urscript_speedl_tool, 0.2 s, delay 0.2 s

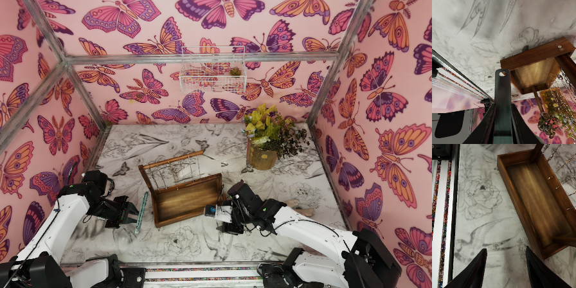R 6 779 285, -61 78 15, 7 -14 99, 57. L -290 759 288, 55 83 7, 8 -14 99, 23. Camera 885, -1 77 63, 100 1 0

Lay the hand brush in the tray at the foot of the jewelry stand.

speedl(in_tool([0.111, -0.032, 0.050, -0.05, 0.63, 0.00]), a=5) # right
rq_move(107) # right
speedl(in_tool([-0.117, -0.005, 0.043, 0.00, -0.71, 0.07]), a=5) # left
rq_move(255) # left
